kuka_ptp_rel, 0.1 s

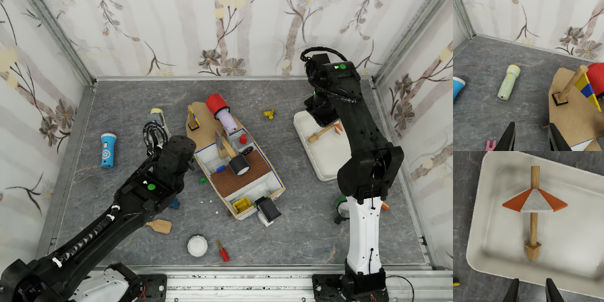R joints 10 137 141 -86 16 69, 478 -268 119, 12 -25 -96, -87 -50 2, 25. L joints -34 76 53 -13 -38 -31, 363 191 212, 87 16 -46, 22 -97 7, 35. Camera 2 36 858, 45 0 -89, 0 -100 0

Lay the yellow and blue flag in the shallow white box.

R: PTP_REL {A1 0.01, A2 0.10, A3 0.29, A4 -0.18, A5 0.00, A6 0.02}
R: GRIP(26.5)
L: PTP_REL {A1 -1.85, A2 3.52, A3 5.15, A4 -4.64, A5 -2.38, A6 -3.70}
L: GRIP(34.9)
